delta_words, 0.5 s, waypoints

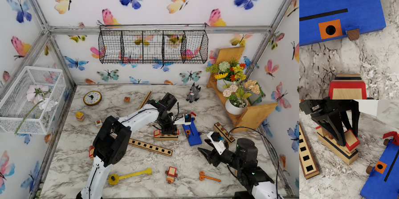R 242 738 358, -63 42 65, 72 -1 70, 53. L 129 792 466, 50 86 1, 0 1 -100, 30. Camera 867, 0 76 65, 100 0 0

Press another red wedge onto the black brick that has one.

R right 0 tipaway 0 open 1 L left 2 down 9 away 1 tipaway 0 close 15
